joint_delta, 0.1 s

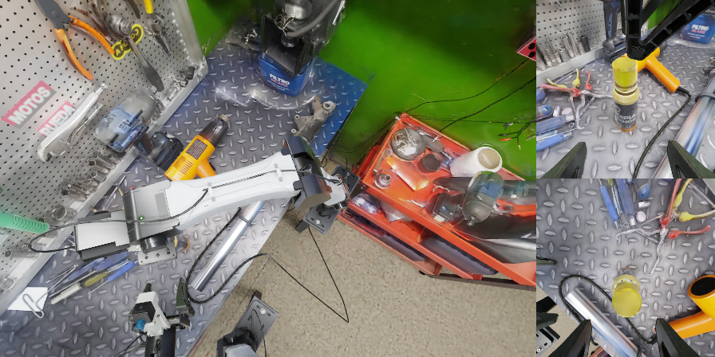R joints 52 116 120 -75 2 4, 287 124 197, 22 23 -95, 73 -68 0, 58. L joints 37 60 29 -45 69 75, 225 203 140, 63 -69 -35, -74 -67 0, 72. Camera 66 19 804, 15 -23 -96, -83 -56 0

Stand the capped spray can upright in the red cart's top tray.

R497512452554499493501 L500500500500500500501
